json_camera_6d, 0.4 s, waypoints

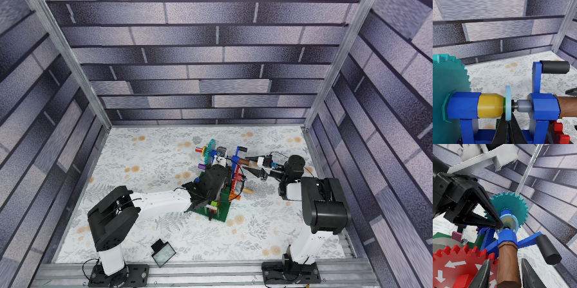R 125 78 846, -95 -25 19, 29 -93 24, 37. L 32 71 850, 31 -52 80, 95 24 -21, 4. Camera 903, 0 -63 -78
{"right": {"position": [0.125, 0.078, 0.846], "rotation": [-0.113, -0.285, -0.952, 0.287, -0.926, 0.244], "gripper": 0.037}, "left": {"position": [0.032, 0.071, 0.850], "rotation": [0.080, -0.822, -0.564, 0.949, 0.236, -0.210], "gripper": 0.004}}

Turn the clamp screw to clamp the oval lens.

{"right": {"position": [0.126, 0.078, 0.847], "rotation": [-0.305, 0.619, -0.724, 0.061, -0.746, -0.663], "gripper": 0.037}, "left": {"position": [0.032, 0.071, 0.850], "rotation": [0.080, -0.822, -0.564, 0.949, 0.236, -0.210], "gripper": 0.000}}
